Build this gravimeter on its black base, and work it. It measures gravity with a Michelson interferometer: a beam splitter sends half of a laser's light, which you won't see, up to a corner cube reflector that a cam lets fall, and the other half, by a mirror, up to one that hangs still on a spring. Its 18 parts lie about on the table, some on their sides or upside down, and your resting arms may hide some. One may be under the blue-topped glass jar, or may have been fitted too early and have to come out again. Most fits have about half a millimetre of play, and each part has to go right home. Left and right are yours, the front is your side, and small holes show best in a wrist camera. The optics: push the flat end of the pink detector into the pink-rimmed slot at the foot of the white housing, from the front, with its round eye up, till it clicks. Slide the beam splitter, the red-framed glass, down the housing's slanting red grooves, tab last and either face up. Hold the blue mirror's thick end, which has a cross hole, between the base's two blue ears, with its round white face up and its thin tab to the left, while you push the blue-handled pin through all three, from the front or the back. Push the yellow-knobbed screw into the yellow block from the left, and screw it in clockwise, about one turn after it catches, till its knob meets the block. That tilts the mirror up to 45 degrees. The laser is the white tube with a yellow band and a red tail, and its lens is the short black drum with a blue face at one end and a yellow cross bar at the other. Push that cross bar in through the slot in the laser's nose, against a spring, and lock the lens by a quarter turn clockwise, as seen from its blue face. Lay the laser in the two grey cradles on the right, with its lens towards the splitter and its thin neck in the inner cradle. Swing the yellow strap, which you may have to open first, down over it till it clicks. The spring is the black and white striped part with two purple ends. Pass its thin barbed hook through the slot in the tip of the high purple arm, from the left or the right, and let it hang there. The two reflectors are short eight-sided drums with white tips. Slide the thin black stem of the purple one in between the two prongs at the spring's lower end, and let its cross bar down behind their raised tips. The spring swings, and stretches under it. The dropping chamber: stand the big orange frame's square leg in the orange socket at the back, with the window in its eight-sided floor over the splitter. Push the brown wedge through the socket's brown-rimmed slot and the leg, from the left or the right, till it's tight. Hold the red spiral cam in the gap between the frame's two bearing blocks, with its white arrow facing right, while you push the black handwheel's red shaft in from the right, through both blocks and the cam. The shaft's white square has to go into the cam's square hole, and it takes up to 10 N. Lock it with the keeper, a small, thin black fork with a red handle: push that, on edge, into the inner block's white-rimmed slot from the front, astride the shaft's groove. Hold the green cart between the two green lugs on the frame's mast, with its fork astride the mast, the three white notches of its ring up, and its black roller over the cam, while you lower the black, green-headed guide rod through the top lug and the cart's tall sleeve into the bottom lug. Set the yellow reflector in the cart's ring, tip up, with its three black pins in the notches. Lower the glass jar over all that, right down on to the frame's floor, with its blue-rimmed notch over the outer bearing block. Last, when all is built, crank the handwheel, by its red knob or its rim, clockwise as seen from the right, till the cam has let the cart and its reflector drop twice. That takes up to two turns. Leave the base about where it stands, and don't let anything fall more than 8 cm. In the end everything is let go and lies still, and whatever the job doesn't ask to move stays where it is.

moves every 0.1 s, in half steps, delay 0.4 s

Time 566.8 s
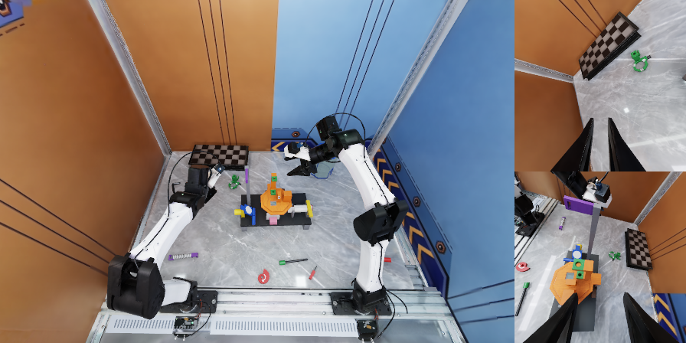C550 R527650382422561510493475597061 L446675385488563577570560462020

R466494414523474477500
R470508419520476477500
R472518421520474475500
R474522420520474475500
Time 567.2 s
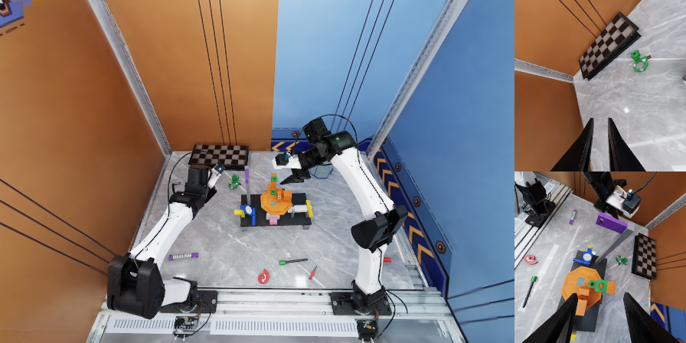C550 R519648371428569507478469592061 L446675385488563577570560462020

R475520426520474477500
R481526424520474477500
R483528428520474477500
R484530431521476480500
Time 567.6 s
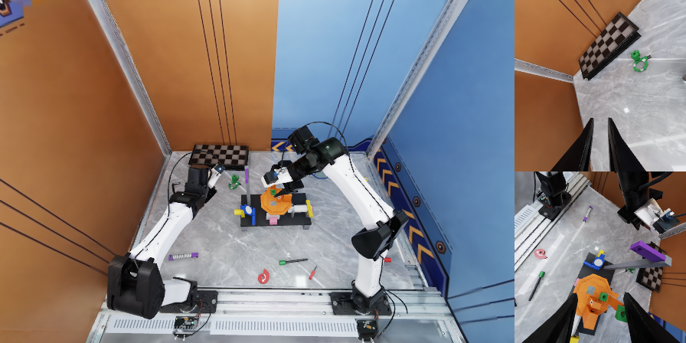C550 R512651358435576501461466586061 L446675385488563577570560462020

R483532436521476480500
R485538437521476480500
R486536442521476483500
R489542444521478483500
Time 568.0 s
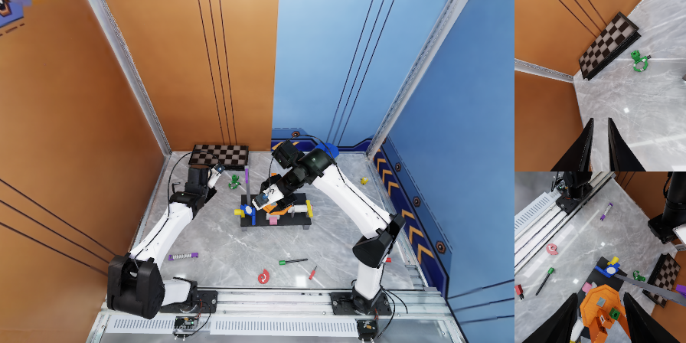C550 R506658346446584496445468577061 L446675385488563577570560462020

R490544447521478483500
R491546448521478483500
R492550451520480485500
R497554454520482485500
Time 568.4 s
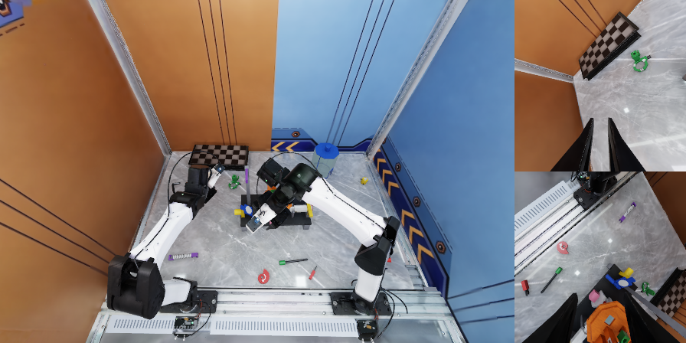C550 R503666335457590492431473567061 L446675385488563577570560462020

R499556456520484485500
R499530473517490492500
R500532476517492492500
R502540475516492491500
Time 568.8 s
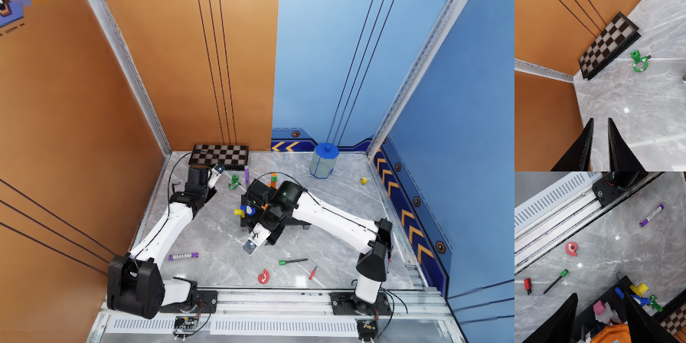C550 R500677325469595492420479557061 L446675385488563577570560462020

R507560464515492486500
R506546470512494489500
R508548474512496489500
R510554478511500488500
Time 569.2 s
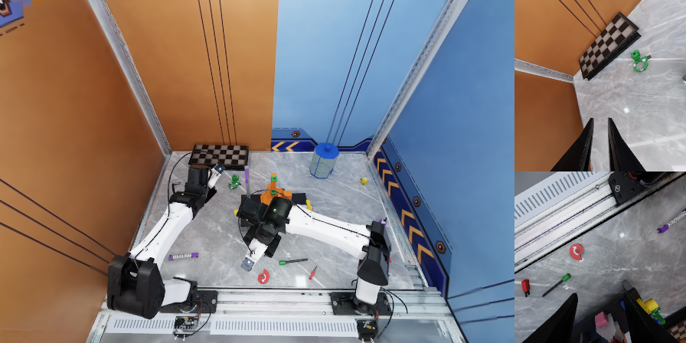C550 R499686319477597495415483550061 L446675385488563577570560462020

R514564476510500485500
R512558475509498487500
R512550482506500487500
R515542488506500487500
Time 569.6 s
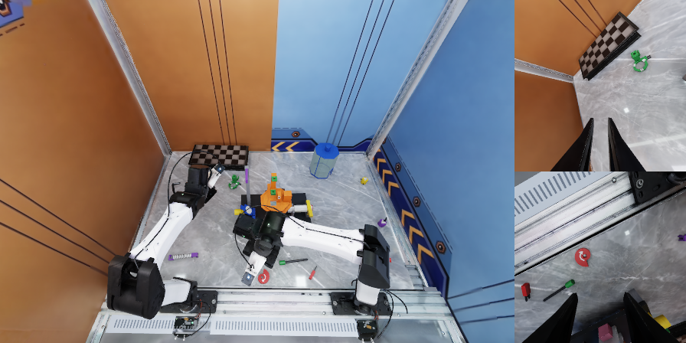C550 R500694314484599497412487545061 L446675385488563577570560462020

R517536490505500489500
R518532488505500489500
R518530488504500491500
R517528490504500491500
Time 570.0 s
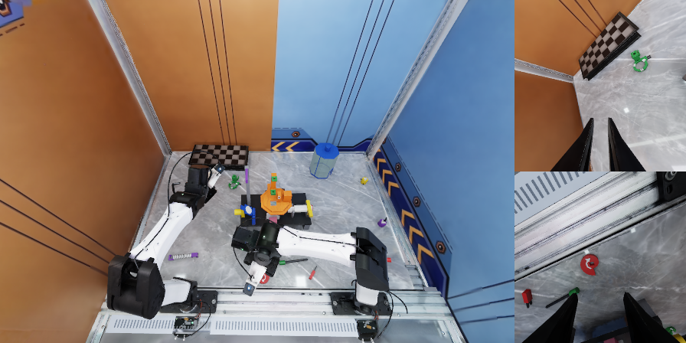C550 R502702310491600498410492543061 L446675385488563577570560462020

R517528490504498491500
R518526488504498491500
R517524490504498491500
R516520491503500492500
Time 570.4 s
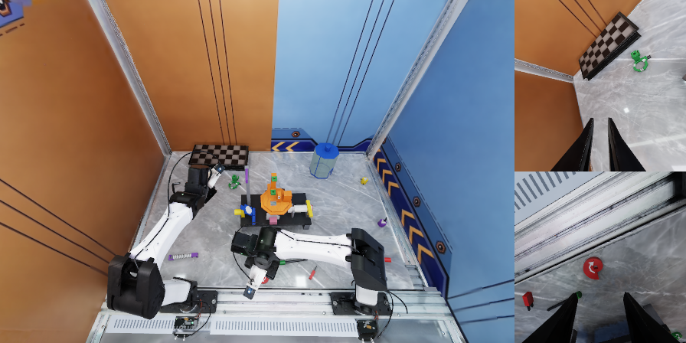C550 R503705308494600499410495543061 L446675385488563577570560462020

R513516495503500492500
R515514496503500495500
R515512496503500495500
R515510496503500495500
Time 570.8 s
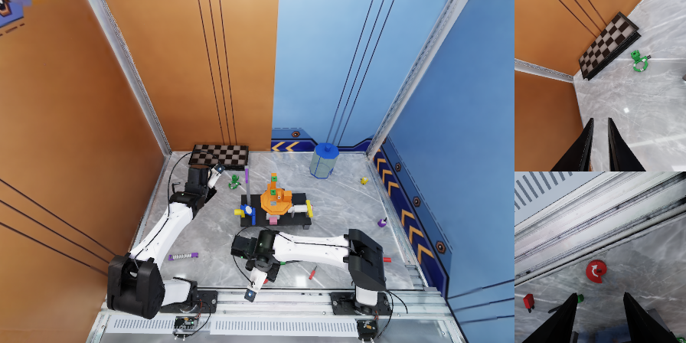C550 R504708307496600499410497542061 L446675385488563577570560462020

R512508496503500495500
R509504497
R506502499
hold
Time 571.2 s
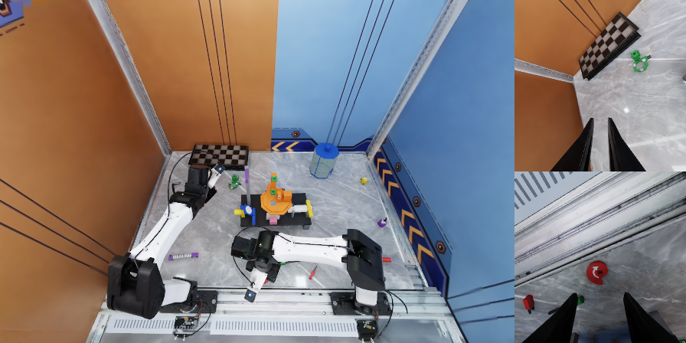C550 R504709307497600499410498543061 L446675385488563577570560462020

hold
hold
hold
R493516500501498503508
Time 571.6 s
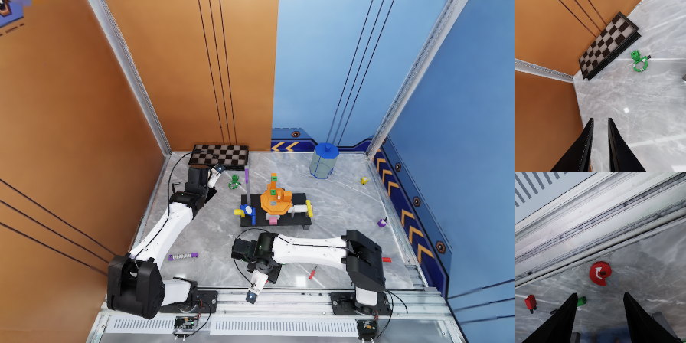C550 R505710307499600500410499543061 L446675385488563577570560462020

R489532502503496507508
R485538504503494507500
R485538504503494507500
R483532503501494506500
R489534502501494503500
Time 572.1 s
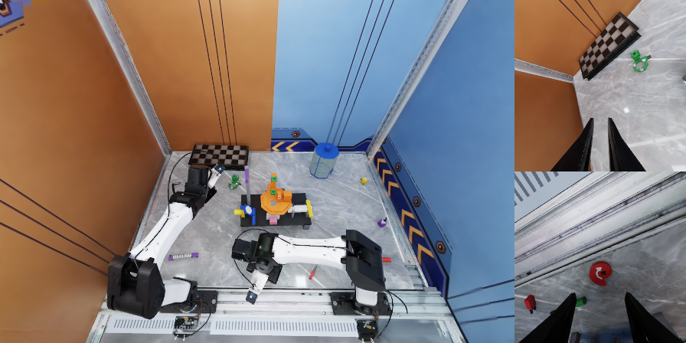C550 R506711307499600500410499543067 L446675385488563577570560462020

R492528502500494500500
R496526499499494497500
R498524499499494497500
R504526498498494496500
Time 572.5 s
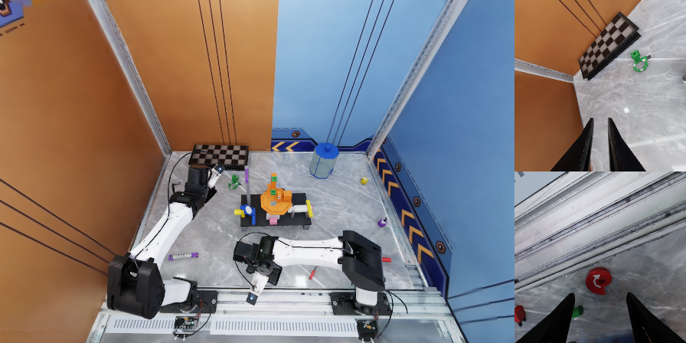C550 R505715307496600501409496542069 L446675385488563577570560462020

R507528497499494494500
R506524499499494494500
R501520498
R500514500
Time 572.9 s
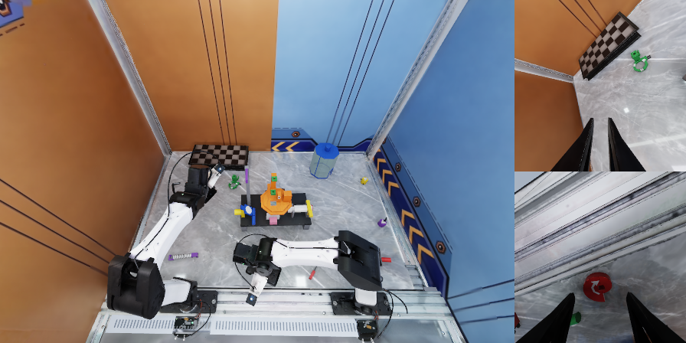C550 R505718307497600501409496542069 L446675385488563577570560462020

R500512500
R500510500
R501510498
R501510498
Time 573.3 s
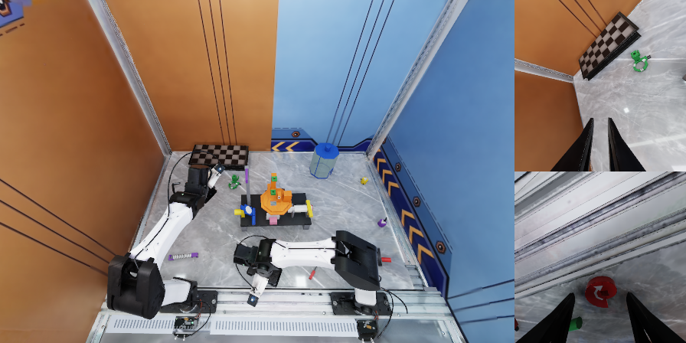C550 R505720307498600501409498541069 L446675385488563577570560462020

R500506500
hold
hold
hold
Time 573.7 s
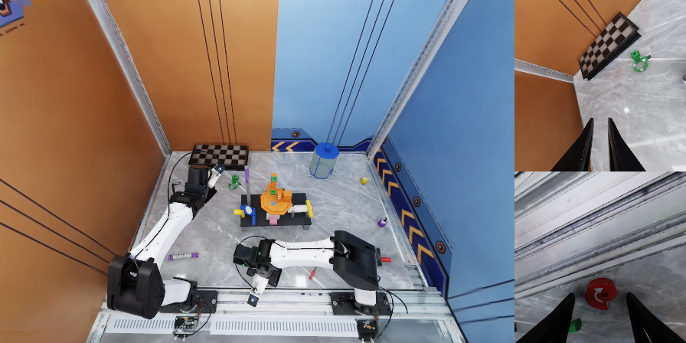C550 R505721307499600501408499540069 L446675385488563577570560462020

hold
R500500500500502500460
R500500500500502500460
R500500500500502500460
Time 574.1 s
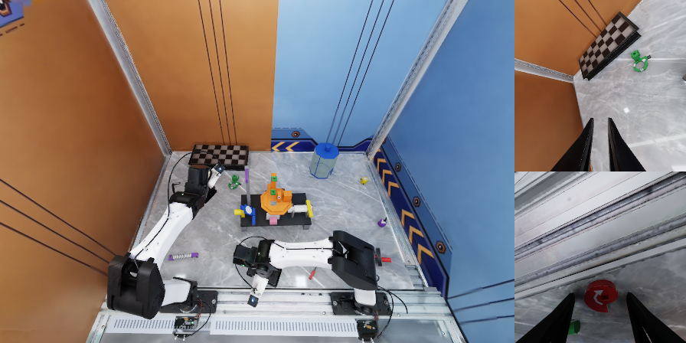C550 R505722307499600501408499539069 L446675385488563577570560462020

R500500500500502500461
R500500500500502500461
R500500500500500500461
hold
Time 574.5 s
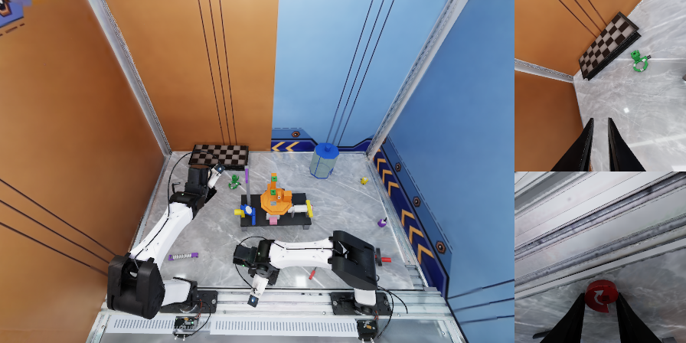C550 R505722307499600501408499539040 L446675385488563577570560462020

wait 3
R501472498
R503444499
R503426502498518503490
R500414507498536511490
R507412514494558516490
R512416518492574519490
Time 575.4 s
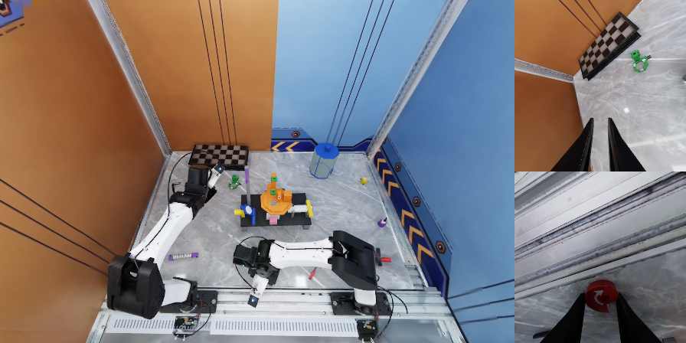C550 R506721307500600501408500539040 L446675385488563577570560462020

R518420524487588523490
R521422526484596523490
R526426522480600523490
R530432520475602522490
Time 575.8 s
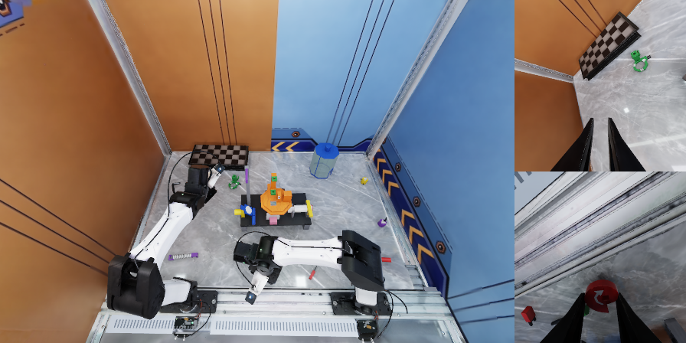C550 R507714307498600500415498553040 L446675385488563577570560462020

R529436517471602521490
R528436516469604520490
R525436517467602521490
R524436514465602520490
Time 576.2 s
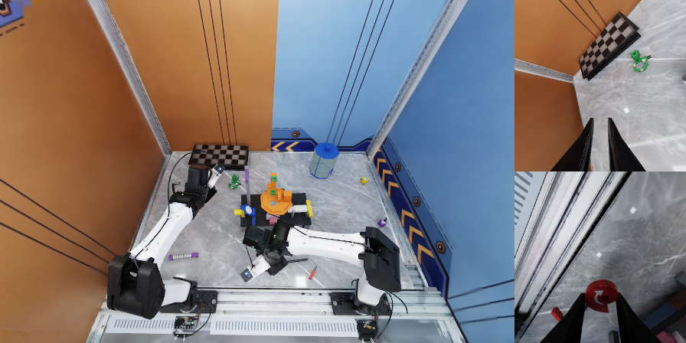C550 R510704313488599499448494585040 L446675385488563577570560462020

R524438514461602519490
R522438515458600520490
R520436516458600520490
R518434517458598520490
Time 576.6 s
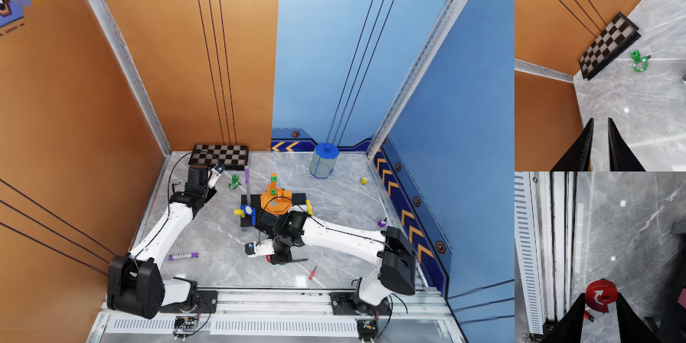C550 R514697317479598496496503600040 L446675385488563577570560462020

R515430517455598520490 L517496475497488486500
R513426521455598520490 L534492450495476472500
R509422526454596522490 L554470428498470460500
R506418531455594523490 L567444415504468455500
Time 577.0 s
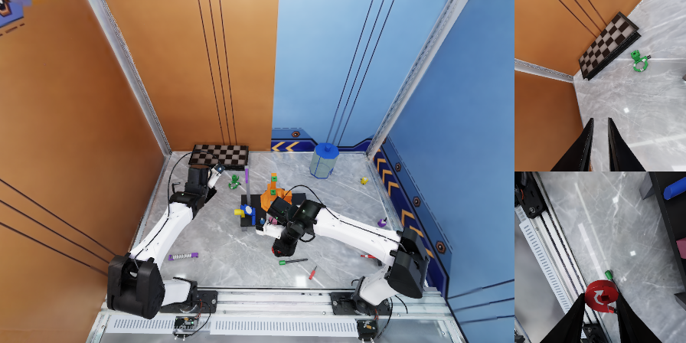C550 R519691321471595491544521587040 L446675385488563577570560462020

R505416532455592523490 L569422412513468448506
R506416533454592522490 L569416412517468446506
R507414536454590522490 L570420414519470440500
R508416539453590524490 L571422420519472436500
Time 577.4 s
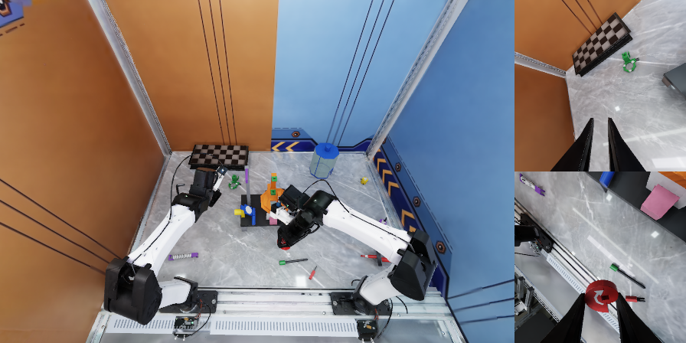C550 R522686325462592487578539549040 L453675378490567574579550465020

R510416543451588522490 L575424432518474430500
R510420546451586522490 L581422441519476426500
R512420554451584522490 L591426455517480422500
R512428557448582523490 L599430463516482419500
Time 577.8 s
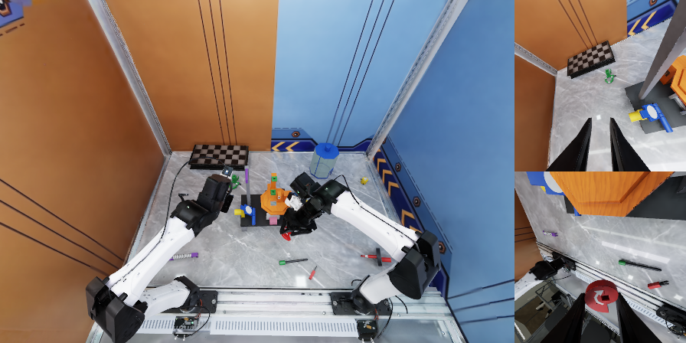C550 R525679332451587487587549499040 L469662365502561579592529475025

R516434566448580523490 L608436476513482417500
R518438570450578524490 L618442486508482416500
R520440574455572523490 L624456495503482417500
R522440575461566522490 L625464497498484417500
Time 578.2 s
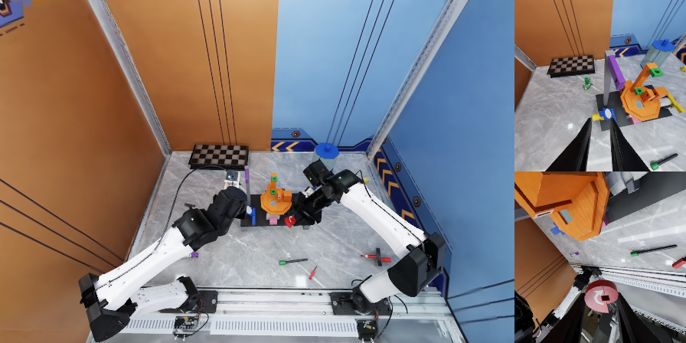C550 R528670341441580492572548450040 L486652354519552583598497480025

R521446569472552520490 L620478501497484423500
R521454562482542517490 L616488503495486429500
R513462538491526513490 L598504506494488448500
R504468519498514511490 L583514505496490463500
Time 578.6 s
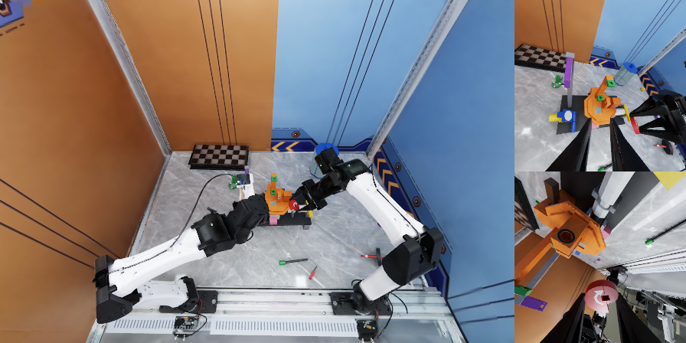C550 R532664353433574499542536416040 L506648351533541585591462483025

R499470509503506509490 L548502504500492476500
R497470508506504509490 L525488502502494482500
R497470508506502509490 L506476502503494488500
R497470508507502507490 L502478501504494491500
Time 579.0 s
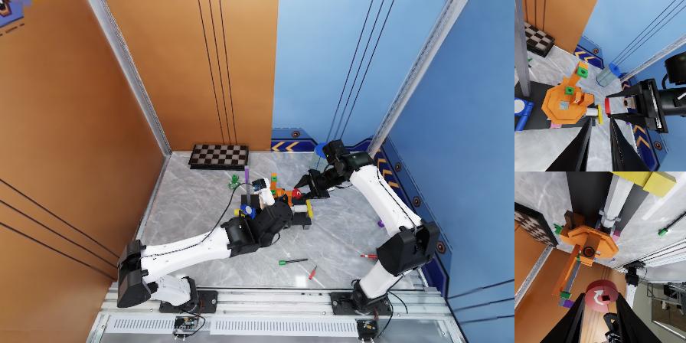C550 R536661361431572505522527406040 L524652351539536584578438490025

R499472509507500507490 L500482500503496495500
R500480507507500504490 L501484498502496497500
R501490503 L501486498
R500496500 L501492498
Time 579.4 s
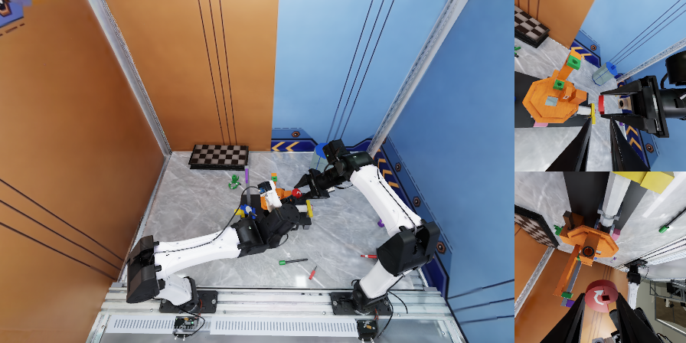C550 R536661361430571505520526405040 L528653351541535585574433492025

hold
L500508500
L500508500
L501508498
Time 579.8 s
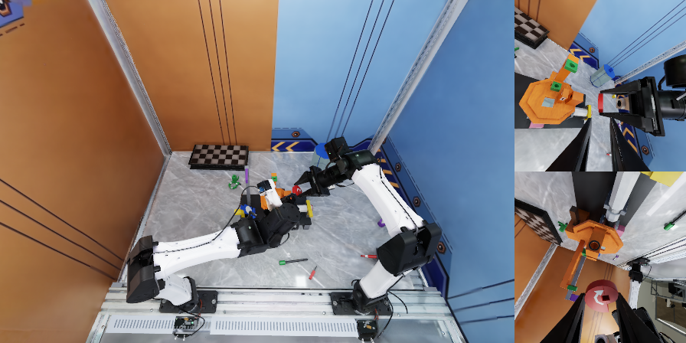C550 R536658362428569507519528406041 L529650351540532586572431492025

L501508498
L501506498
hold
hold
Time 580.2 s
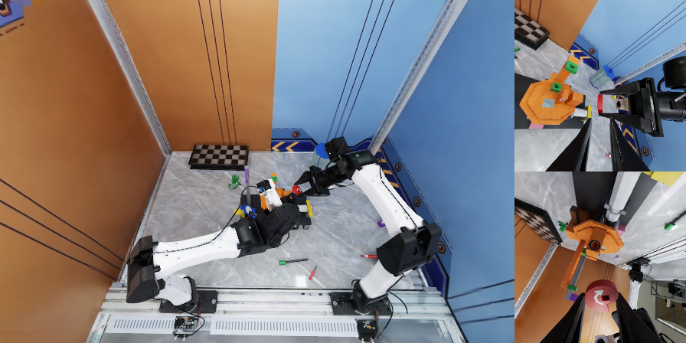C550 R536658362428569507519528406041 L528650351540532586572431493025

hold
L509504518501502498512
L516508533501502498512
L521508536501504498507
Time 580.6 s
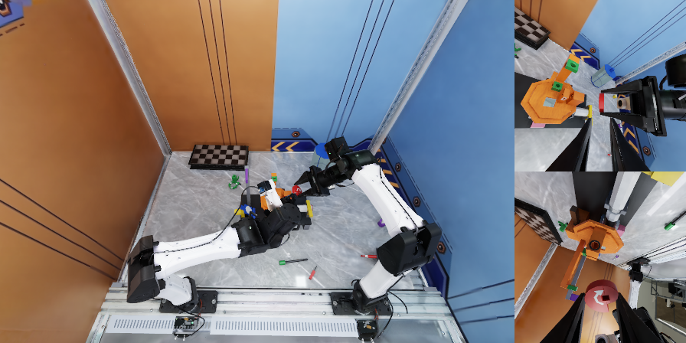C550 R536658362428569507519528406041 L528651351539533586573432493025

L519502539
L515494534503504495500
L516490530503504495500
L512490525503504495500
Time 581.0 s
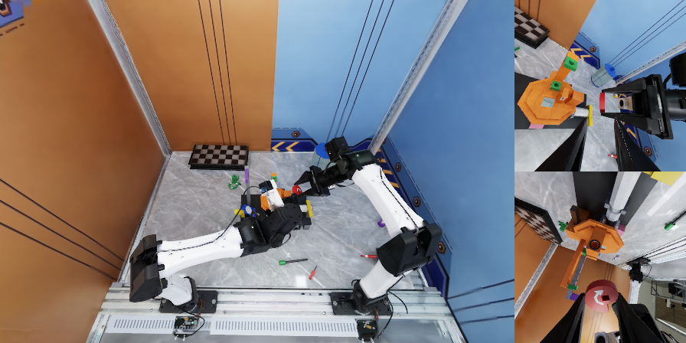C550 R536658362428569507519529406041 L530653353539534586573432493036

L512492522
L507494522502502497500
L508494524
L507496526501500498500
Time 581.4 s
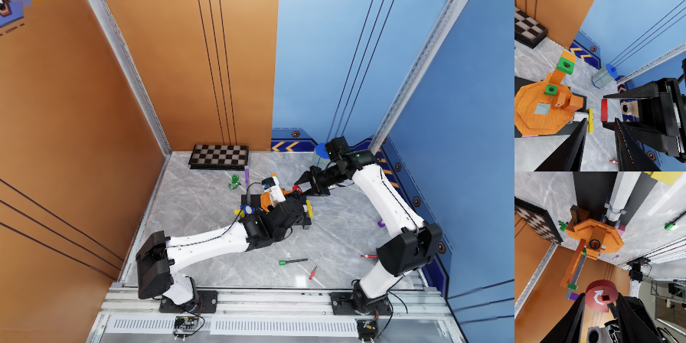C550 R536658362428569507519529406041 L532655357539534585574433493037

L504494522
L504492515
L502492511
L503490509
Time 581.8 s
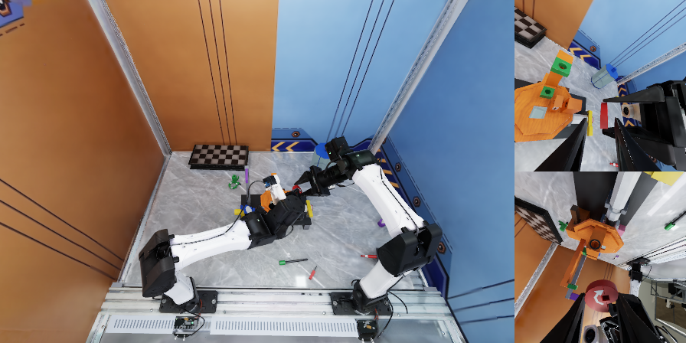C550 R536658362428569507519529406041 L533656359539534585574433493037

L503492509
L503492509
L502492508
L501494506
L501496503
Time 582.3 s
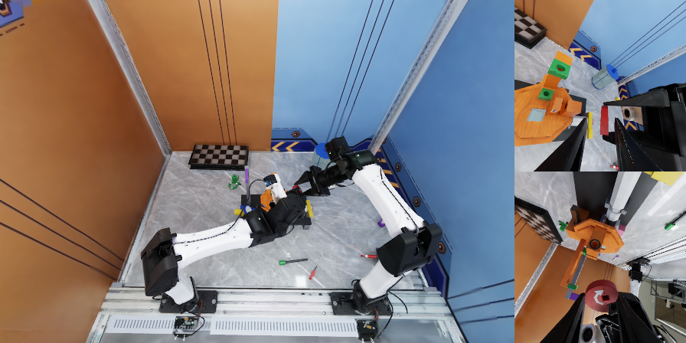C550 R536658362428569507519529406041 L533656360539534586574433494037

hold
hold
hold
hold
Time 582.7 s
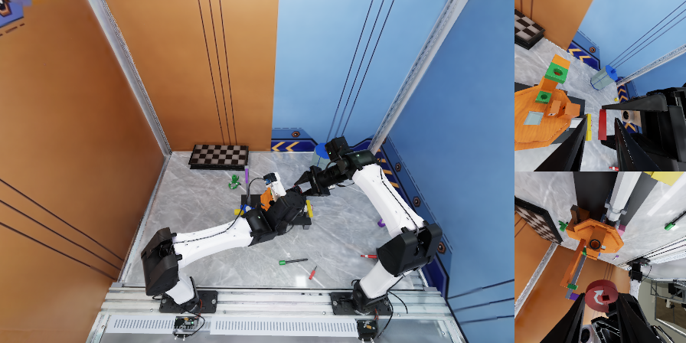C550 R536658362428569507519529406041 L533655362539534586573432493037

L498500499500500500463
L498500499500500500463
L498500499500500500485
L498502499500498500492
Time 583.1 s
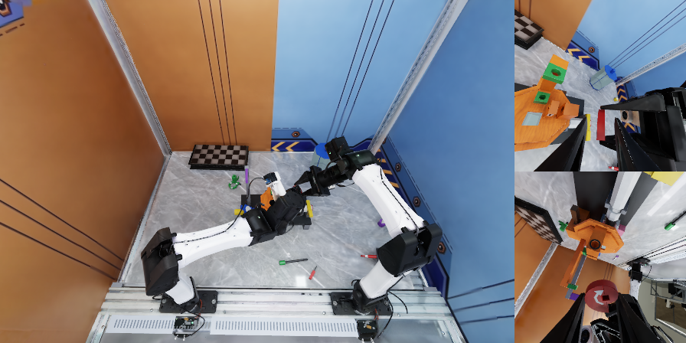C550 R536658362428569507519529406041 L533655362540533585573432492037

L498502499500498500492
L498502499500498500492
hold
hold
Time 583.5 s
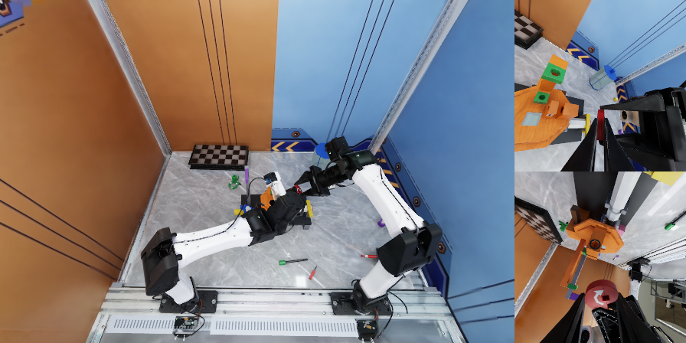C550 R536658362428569507519529406041 L534655362540533585573432492009

hold
hold
R500500500500500500514
R500500500500500500509
R500500500500500500508
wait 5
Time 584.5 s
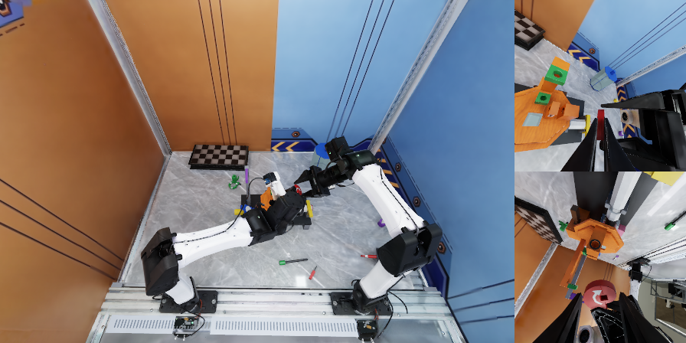C550 R536658362428569507519529406049 L533655362539533586573432493009

hold
R516486498
R532470495
R548456494
R553450493
R559496494503488488500 L501504498499502504492
R563544499508478474500 L499504497502502508492
R575590500506470463500 L481510504510492536492
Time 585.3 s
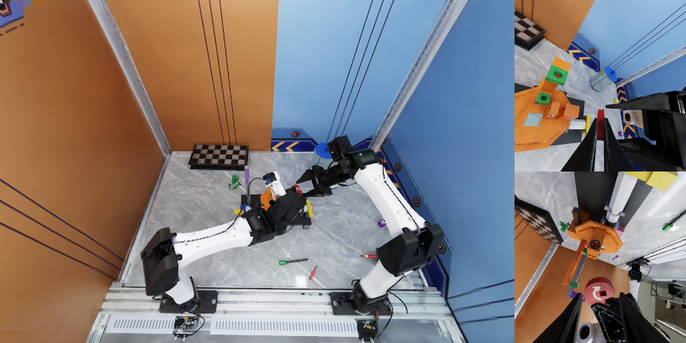C550 R539655363429569508518530406049 L533655362539533586573432493009

R588610499505466453500 L462514510518484563492
R597620486502462451485 L453510512526476583492
R600622473499460448485 L453496509528476591492
R602616460495456451492 L458482505528476587492
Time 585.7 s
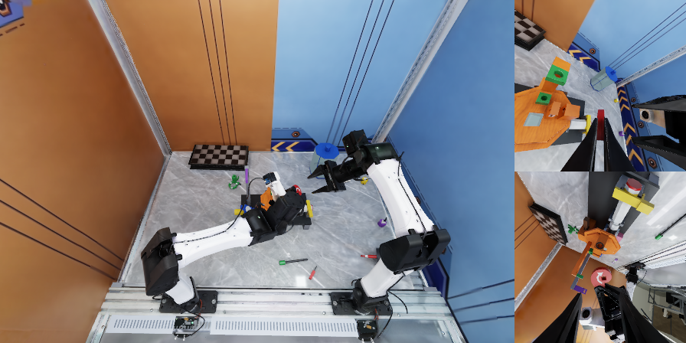C550 R548652363433573512524536410049 L533655362538533586574433493009

R603610451492452451500 L462476503526478583492
R604598442491450453500 L474476499521482565492
R604590435488446453500 L486478495517488550492
R605578431487446455500 L491478496512492532492
